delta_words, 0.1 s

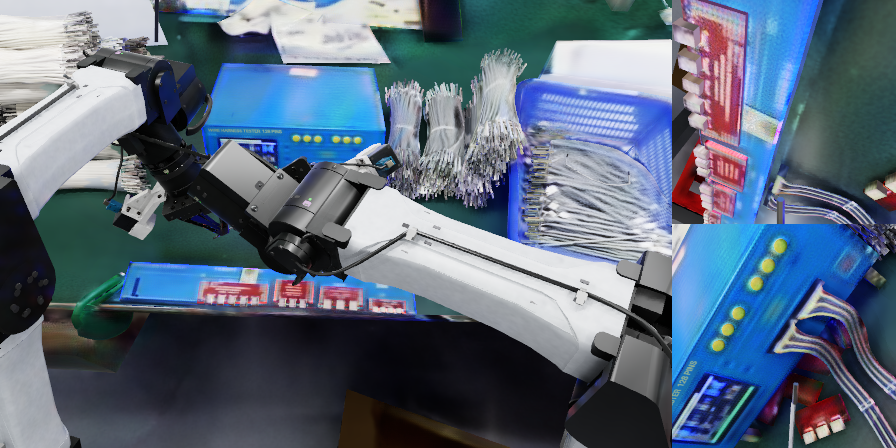R -12 498 335, 10 65 76, 54 60 -59, 28. L -148 593 331, 37 89 -26, -14 33 93, 2. Camera 698, 3 87 50, 100 -3 0

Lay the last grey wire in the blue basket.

R left 16 down 10 away 1 tipaway 2 cw 6 tipright 5 open 1 L right 1 up 12 near 2 ccw 1 tipright 1 close 2
